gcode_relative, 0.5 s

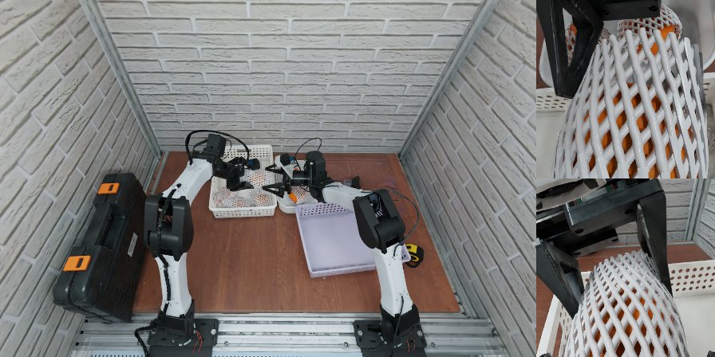R 468 62 160, 10 99 -13, 99 -10 -1, 84. L 471 125 156, 27 -68 -68, -95 -8 -30, 66. Camera -130 58 897, 63 0 -78, 1 -100 0

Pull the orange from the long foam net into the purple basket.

T1 G91 G1 X1.0 Y14.1 Z-1.3 A0.1 B0.0 C1.6 S82.9
T2 G91 G1 X-0.2 Y-0.3 Z0.3 A-0.1 B0.0 C-0.1 S55.8
